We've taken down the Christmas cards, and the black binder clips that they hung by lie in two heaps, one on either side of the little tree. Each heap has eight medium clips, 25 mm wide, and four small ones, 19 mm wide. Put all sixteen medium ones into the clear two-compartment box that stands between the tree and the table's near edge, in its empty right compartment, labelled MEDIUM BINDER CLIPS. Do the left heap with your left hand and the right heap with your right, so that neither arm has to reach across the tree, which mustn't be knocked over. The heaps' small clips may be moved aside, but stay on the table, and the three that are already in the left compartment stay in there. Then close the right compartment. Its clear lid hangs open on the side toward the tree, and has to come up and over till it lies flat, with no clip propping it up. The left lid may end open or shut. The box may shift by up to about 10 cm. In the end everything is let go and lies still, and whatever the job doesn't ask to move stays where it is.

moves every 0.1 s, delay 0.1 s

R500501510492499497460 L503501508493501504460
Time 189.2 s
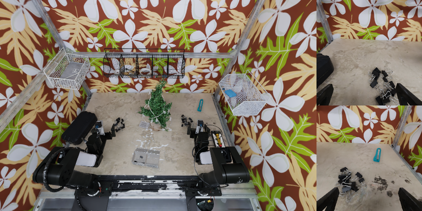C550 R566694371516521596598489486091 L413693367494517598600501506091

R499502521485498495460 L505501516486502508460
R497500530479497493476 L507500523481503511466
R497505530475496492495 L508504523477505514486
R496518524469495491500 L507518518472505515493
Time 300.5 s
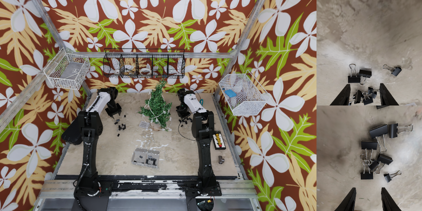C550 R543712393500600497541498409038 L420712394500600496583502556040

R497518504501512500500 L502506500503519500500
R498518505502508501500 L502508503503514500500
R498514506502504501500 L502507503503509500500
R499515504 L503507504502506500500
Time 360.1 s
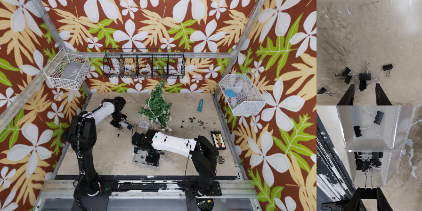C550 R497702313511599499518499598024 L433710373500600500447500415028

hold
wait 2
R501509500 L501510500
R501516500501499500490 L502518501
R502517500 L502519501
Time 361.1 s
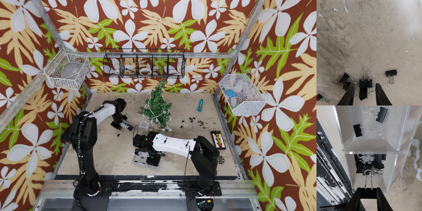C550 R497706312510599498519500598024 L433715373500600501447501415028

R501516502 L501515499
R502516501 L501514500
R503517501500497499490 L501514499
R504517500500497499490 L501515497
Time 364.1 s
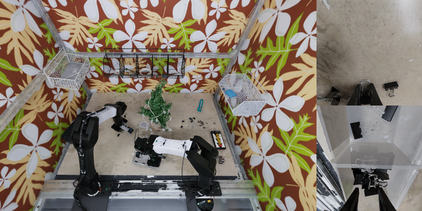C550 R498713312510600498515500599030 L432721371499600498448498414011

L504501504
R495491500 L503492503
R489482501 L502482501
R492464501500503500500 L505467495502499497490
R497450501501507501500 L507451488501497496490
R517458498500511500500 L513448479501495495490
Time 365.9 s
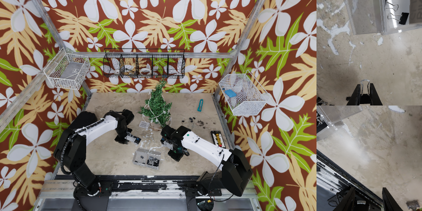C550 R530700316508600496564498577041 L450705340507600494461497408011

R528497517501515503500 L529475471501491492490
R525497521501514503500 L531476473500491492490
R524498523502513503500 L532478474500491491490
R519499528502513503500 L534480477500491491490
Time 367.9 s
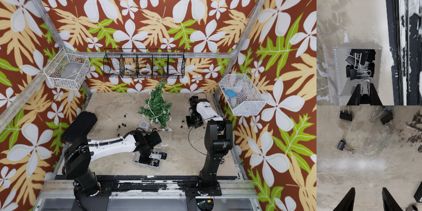C550 R558705369502600496600498502041 L488705314519598494482497402011

R506498538502520501500 L508487503501500495490
R506498537501520501500 L504491500
R506498536501520501500 L500494499
R504497523501515501500 L500495499
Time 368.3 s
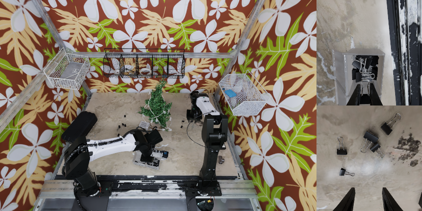C550 R560706383502600497599498484041 L491703315523597495482499402011

R504499519500514501500 L499497499
R503499517500514501500
R503499523501514501500
R503500514500511501500
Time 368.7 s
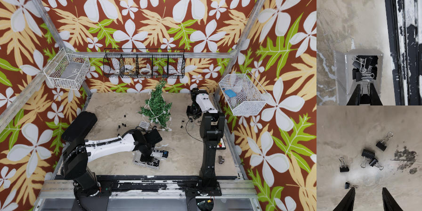C550 R562707390502600498596498471041 L491702314525597495481500402011

R502500510500510502500
R502500508500509502500
R501500511501509501500
R501501511501508501500
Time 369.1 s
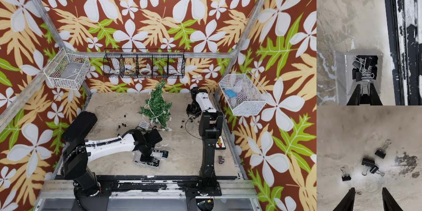C550 R562709394501600497593498464041 L491702314525597495481500402011

R501501510501508501500
R501501510501508501500
R502501510501508501500
R502500509501507501500
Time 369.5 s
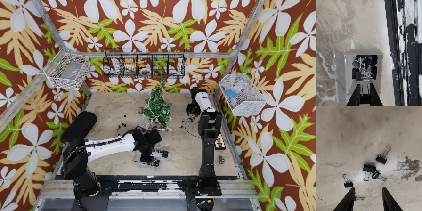C550 R562710397501600497591498458041 L491702314524597495481500402011

R501499506501505501500
R500497503501504501500
R500495503501503501500
R500496503
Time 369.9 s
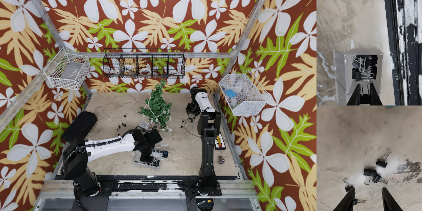C550 R563711398501600497590498456041 L491702314524597495481500402011

R500495503
R500497502
hold
hold
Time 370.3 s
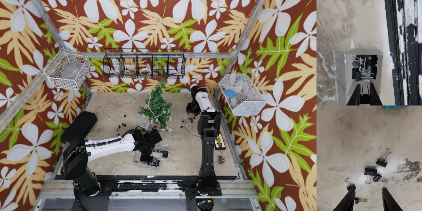C550 R563710398500600498589499454041 L491702314524597495481500402011

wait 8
R503508502 L500509501
R506515504500498500500 L500517502500498500490
R506515504 L500517502
R504518503 L501518503
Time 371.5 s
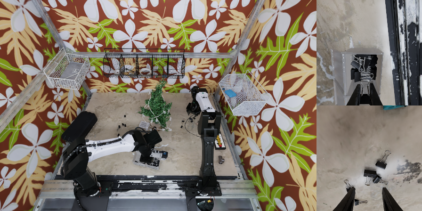C550 R564712399500600498588499453041 L490704314524597495482499402011

R501517501 L503517504501498499490
R499517500 L502519503
R498514501 L502517503
R499510502 L502516504500497501490
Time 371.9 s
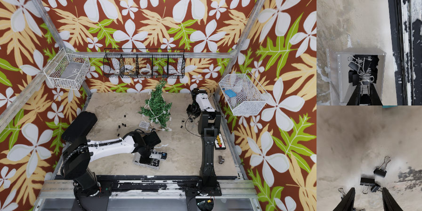C550 R565716398500600496588499453041 L490708314525597495482500402011

R499509502 L502516504500497501490
R499511500 L500518503500497501490
R499511500 L499520502500497502490
R499509500 L499519502500497502490
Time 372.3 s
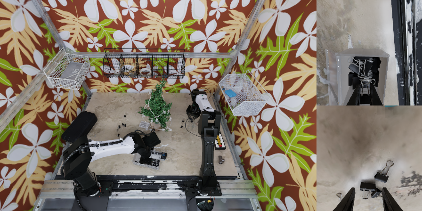C550 R565719399500600497588499453041 L490710314526597496483500401011

R499507500 L500515503500497502490
R499505500 L500513503
R499504500 L500511503
R499502500 L500511502
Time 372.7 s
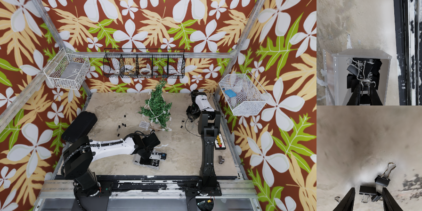C550 R565720399500600497588499453041 L490711314526596496485500401011

R499502500 L499512502
R499502499 L499512502
L498510502
L499505501
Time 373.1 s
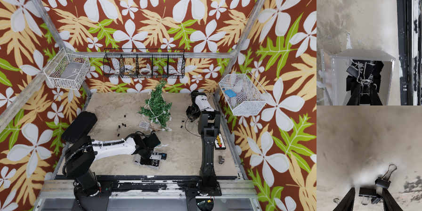C550 R565721399500600497589499454041 L490713315525597496485500401011

hold
hold
hold
hold
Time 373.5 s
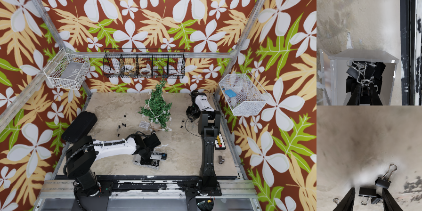C550 R565721399500600497589499455041 L490714315525597497486500401011

hold
hold
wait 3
R500499500500501500471 L499501499500501500514
R500499500500501500471 L500500500500501500506
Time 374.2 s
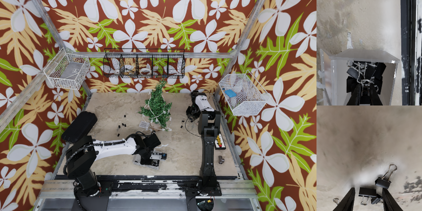C550 R565721399500600498589499455035 L490714315525597497486500401011

R499499500501501500485 L500500500
R499499500501500500488
R499499500500500500488
R500499501500501500488
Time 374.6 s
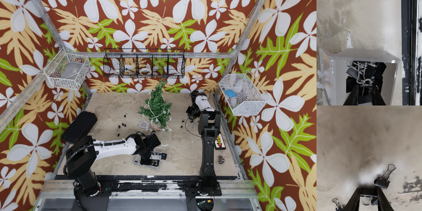C550 R565721398500600498589499455025 L489714315524597497486500401017

hold
R500489499 L502490497
R500480497 L504481494
R499465489500500500490 L502462496500500500500
R498451483501499499490 L499446500
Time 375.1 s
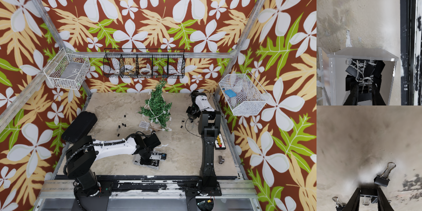C550 R565720398500600497589499454025 L489713315523597496486499401017

R496451475502498498490 L489450508501494499500
R494459467503497498490 L477462512501490500500
R492474462501497497490 L467478516500487502500
R491483465502496496490 L465486519500485503500
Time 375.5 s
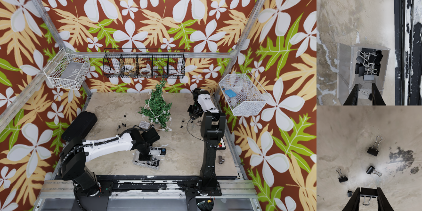C550 R564708389500600498589499455025 L487701318523597498491500400017

R491488471504496496490 L466490519501485503492
R493488472505496495490 L466492518501485503492
R493488474506496495490 L467492519501485503494
R494488474507497495490 L468493520501485502500
